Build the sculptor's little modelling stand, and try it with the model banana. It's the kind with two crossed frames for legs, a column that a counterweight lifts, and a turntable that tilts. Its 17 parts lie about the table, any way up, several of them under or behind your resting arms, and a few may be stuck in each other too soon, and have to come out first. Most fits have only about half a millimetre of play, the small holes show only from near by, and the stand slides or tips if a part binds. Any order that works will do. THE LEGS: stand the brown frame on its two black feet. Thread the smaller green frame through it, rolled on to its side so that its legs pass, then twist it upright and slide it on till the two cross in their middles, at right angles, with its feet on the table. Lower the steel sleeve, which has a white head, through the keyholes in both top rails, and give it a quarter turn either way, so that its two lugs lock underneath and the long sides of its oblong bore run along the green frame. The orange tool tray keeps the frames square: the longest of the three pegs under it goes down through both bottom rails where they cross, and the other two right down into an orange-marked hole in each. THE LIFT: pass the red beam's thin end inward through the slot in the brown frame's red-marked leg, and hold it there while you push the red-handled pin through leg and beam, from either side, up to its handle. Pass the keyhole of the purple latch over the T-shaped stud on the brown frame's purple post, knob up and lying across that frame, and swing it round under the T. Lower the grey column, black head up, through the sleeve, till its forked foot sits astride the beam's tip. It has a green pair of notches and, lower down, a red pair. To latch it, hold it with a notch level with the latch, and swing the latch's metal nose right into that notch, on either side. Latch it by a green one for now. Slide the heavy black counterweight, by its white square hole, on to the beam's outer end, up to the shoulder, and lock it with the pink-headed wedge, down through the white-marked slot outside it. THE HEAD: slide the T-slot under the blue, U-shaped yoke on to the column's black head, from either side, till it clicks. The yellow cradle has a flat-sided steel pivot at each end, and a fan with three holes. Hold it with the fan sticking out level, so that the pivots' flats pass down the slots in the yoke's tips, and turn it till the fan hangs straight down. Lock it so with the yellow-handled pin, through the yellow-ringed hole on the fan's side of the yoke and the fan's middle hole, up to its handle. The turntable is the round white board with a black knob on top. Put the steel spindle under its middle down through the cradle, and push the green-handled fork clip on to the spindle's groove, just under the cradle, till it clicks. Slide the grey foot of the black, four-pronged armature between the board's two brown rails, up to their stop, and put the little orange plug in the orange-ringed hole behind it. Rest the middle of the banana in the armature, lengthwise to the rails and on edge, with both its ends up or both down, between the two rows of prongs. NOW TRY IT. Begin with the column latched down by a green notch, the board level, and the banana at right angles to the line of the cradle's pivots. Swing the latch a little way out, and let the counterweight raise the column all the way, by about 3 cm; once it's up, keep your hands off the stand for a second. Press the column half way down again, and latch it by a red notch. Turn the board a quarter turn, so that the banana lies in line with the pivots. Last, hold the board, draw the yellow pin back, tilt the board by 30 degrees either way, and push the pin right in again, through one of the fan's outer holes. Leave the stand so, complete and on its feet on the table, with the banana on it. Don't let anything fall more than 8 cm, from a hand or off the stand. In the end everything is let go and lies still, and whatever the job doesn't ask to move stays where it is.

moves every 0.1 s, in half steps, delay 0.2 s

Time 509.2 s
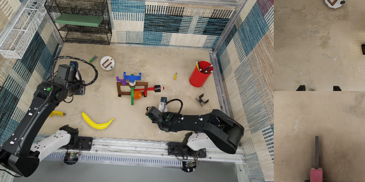C560 R540734346505578563599502490011 L436680360507577563600498492030

R500472500 L551464508498502494500
R498462500 L567456513500504494500
R498470500 L551466510502502494500
R500484498 L551472512502500494500
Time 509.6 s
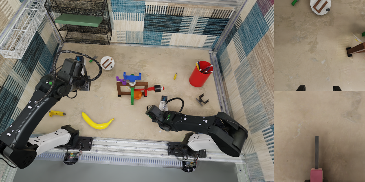C560 R540730346505578563599502490011 L445673362513577563599495487030

R504496498 L557476513502500494500
L578470520503502492500
R498496500 L559478515502502494500
R496496500 L559480515503498492500
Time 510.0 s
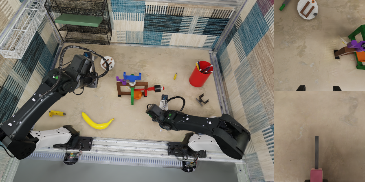C560 R540728346505578563599502490011 L455669363517576562598492483030

R496496502 L568482517505500492500
R496494504 L588480519505502490500
R496496502 L568484519505500492500
R498496502 L566488519505498492500
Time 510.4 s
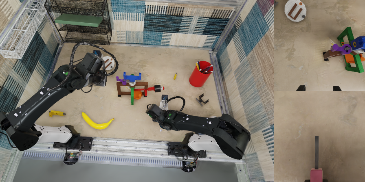C560 R540728346506578562599501490011 L465669364521577561597490479030

L571490514505500492500
L589492515505502490500
L571492512505502492500
L569498513503500492500
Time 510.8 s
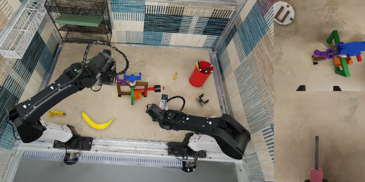C560 R540727346505578563599502490011 L476669366524576560596487477030

L573498510505500490500
L589504511505500490500
L571502508503500492500
L571506508503500492500
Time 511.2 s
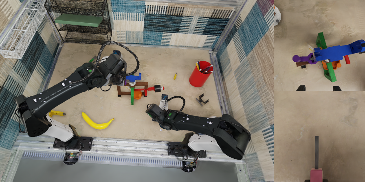C560 R540727346505578563599502490011 L487672367528576559596485474030

L575506508505500490500
L567504507505500492500
L572514502503500492500
L574516502503500492500
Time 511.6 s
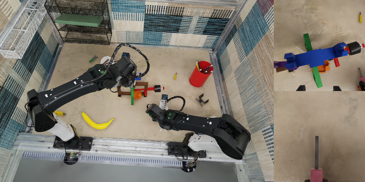C560 R539727346505578563599502490011 L497675367530575558595483473030

L576518502503500490500
L576520500503500492500
L570520500503500492500
L568518501503500492500
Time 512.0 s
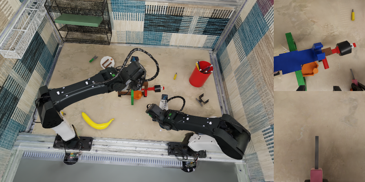C560 R539727346505578563599502490011 L506681366533575557594481471030

L562518501505500492500
L558518501505500492500
L554518500503500492500
L552520500504500494500
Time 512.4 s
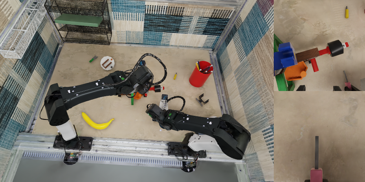C560 R539727346505578563599502490011 L515686365535575556593479469030

L550526498
L550526496
L550526496502500496500
L548526496
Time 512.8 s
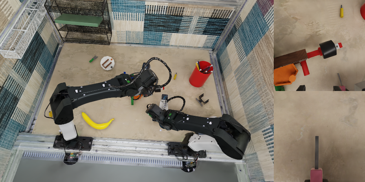C560 R539727346505578563599502490011 L520690364537574556592478468030

L546524496502500494500
L544520496504500494500
L538516497504500494500
L530512498
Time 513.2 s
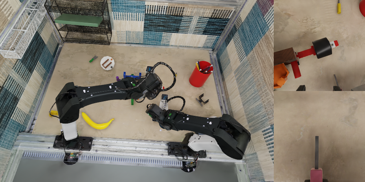C560 R539727346505578563599502490011 L525695364538575555592477468030

L526512498
L524516496
L524520496
L524522496
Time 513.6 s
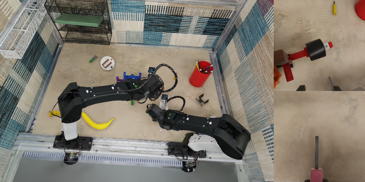C560 R539727346505578563599502490011 L528696363540573555591475467030

L524520496
L522514496
L518510497
L514506499
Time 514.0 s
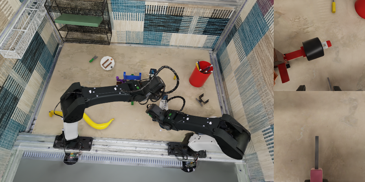C560 R539727346505578563599502490011 L530699363540573555591475467030

L514504499
L512504499
L512506499
L512504499
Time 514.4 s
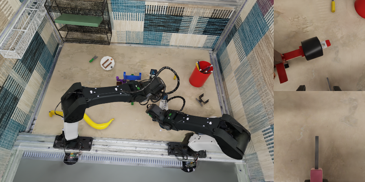C560 R540727346505578563599502490011 L530699363540573555591475467030

L508500501
L504496502
L502494502
hold
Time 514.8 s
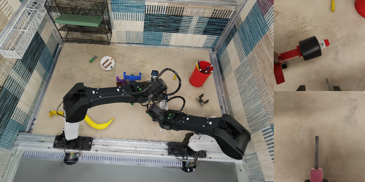C560 R540727346505578563599502490011 L532701362539573556591476468030

hold
hold
R506490500
R510478501
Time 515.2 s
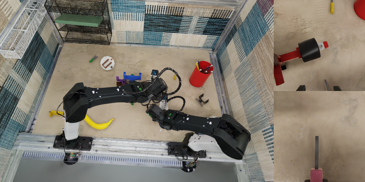C560 R540727346505578563599502490011 L532700363539573556591475468030

R514470499
R516468499
R516468499
R516468497494498496490
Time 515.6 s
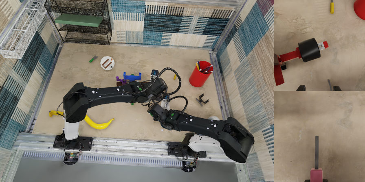C560 R541724346505577564599504489011 L532700363539573556591475468030

R518468495494496496490
R515468493492496497490
R515470491492494497490
R515472489490494497490
